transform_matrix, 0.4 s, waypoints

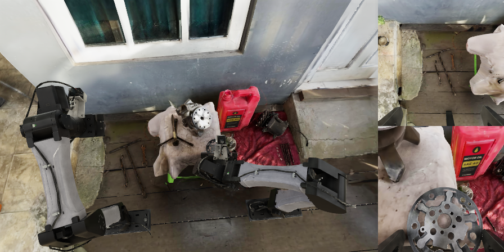R 219 -95 12, 77 -6 -64, -11 -99 -3, 90. L 274 341 221, 47 1 -88, 0 -100 -1, 92. Camera -94 26 862, 47 -2 -88, -9 -100 -2
right matrix: 0.632 -0.107 0.768 0.219 -0.092 -0.994 -0.064 -0.095 0.770 -0.030 -0.638 0.012; gripper: 0.090
left matrix: 0.884 0.004 0.468 0.274 -0.002 -1.000 0.013 0.341 0.468 -0.013 -0.884 0.221; gripper: 0.092

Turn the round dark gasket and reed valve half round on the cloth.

right matrix: 0.633 -0.106 0.767 0.219 -0.088 -0.994 -0.064 -0.095 0.769 -0.027 -0.638 0.011; gripper: 0.079
